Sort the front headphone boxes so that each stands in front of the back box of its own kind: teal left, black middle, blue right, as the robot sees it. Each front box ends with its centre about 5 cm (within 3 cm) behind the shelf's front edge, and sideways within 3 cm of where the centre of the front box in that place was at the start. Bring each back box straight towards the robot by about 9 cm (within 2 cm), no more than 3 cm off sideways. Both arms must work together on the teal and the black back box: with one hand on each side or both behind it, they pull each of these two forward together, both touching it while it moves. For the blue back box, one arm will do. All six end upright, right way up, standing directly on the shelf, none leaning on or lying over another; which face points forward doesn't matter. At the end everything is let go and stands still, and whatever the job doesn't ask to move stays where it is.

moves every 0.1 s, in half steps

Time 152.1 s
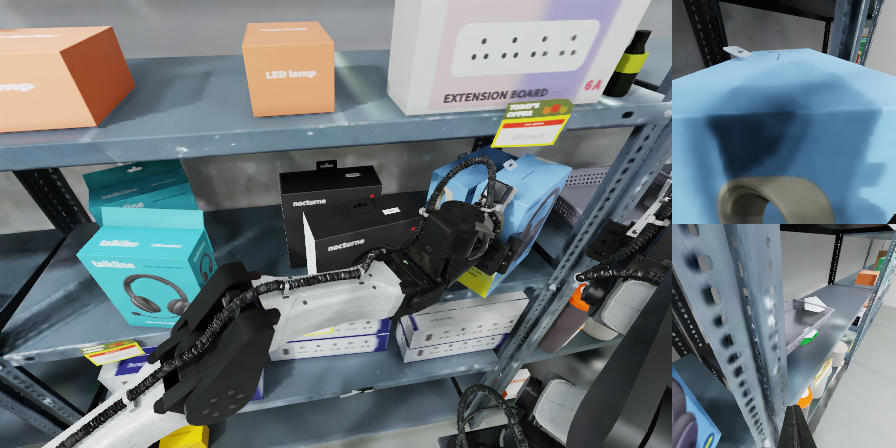C541 R620587349563519575577500436000 L570591360575509566566501425076

L498500501
L498518501
L498534501
L500552500
L500570500
L497574499
L496566498
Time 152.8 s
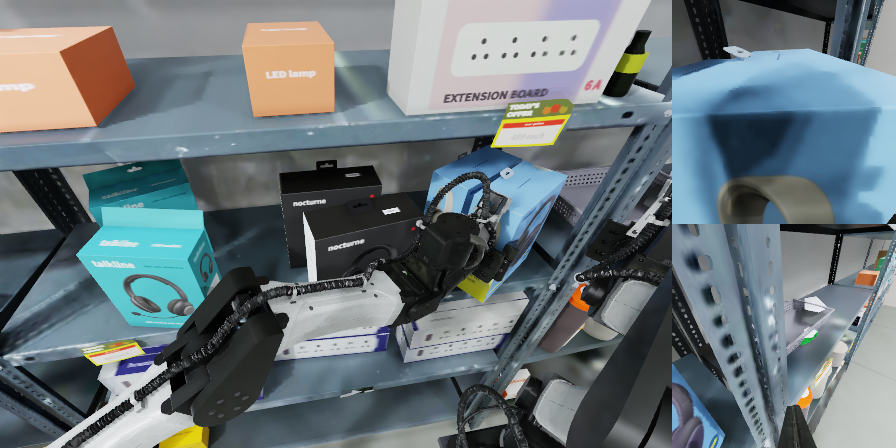C541 R620587349563519575577500436000 L570597360575509566566501425076

L496544498
L497522499
L497518499501498497519
L497520499501498497519
L496524498500498500513
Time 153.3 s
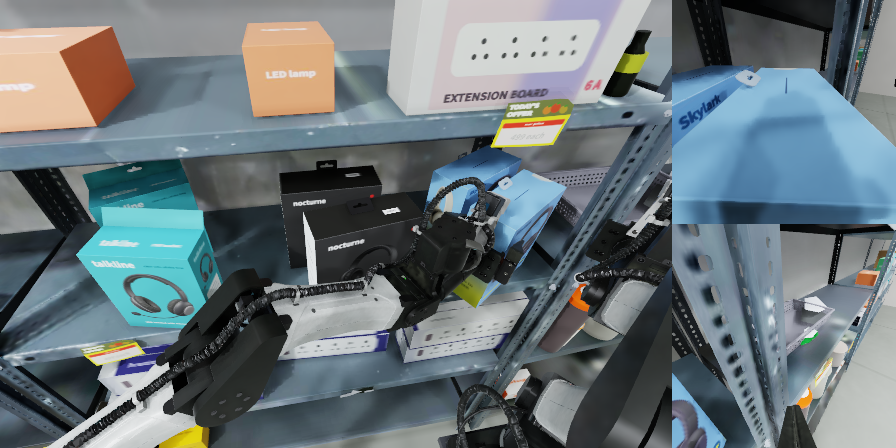C541 R620587349563519575577500436000 L570595360575503566566500425093

L496548498494498509500
L496562498490498514500
L496566498490498517500
L484544487490498514500
L472516476492500513500
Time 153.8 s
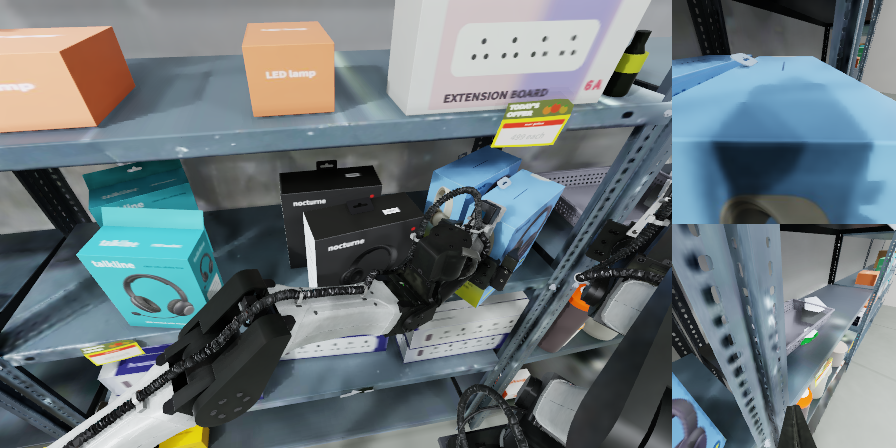C541 R620587349563519575577500436000 L569604359575508566566501425093

L457484461494500506500
L455412455504500492500
L474362447512498478500
L493352442515496473500
L493378442513496477500
